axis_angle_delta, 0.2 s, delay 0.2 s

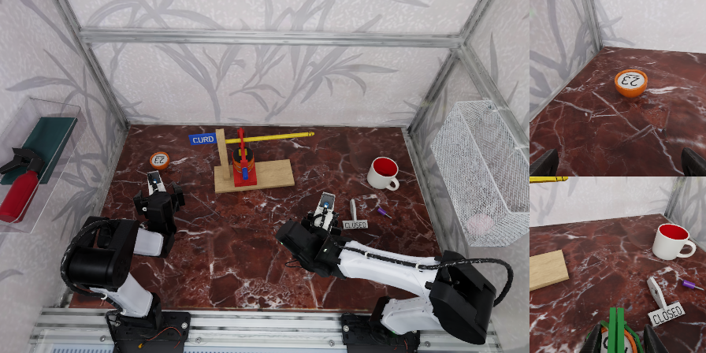R 271 -159 162, 88 -30 -37, -30 -95 5, 35. L 380 348 96, 87 39 -30, 37 -92 -11, 96. Camera -146 6 945, 57 0 -82, 2 -100 1

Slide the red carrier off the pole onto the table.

right position: -0.6 0.6 1.4; rotation: 0.70 -0.69 -0.17 3.3; gripper: 3.6
left gripper: 9.6
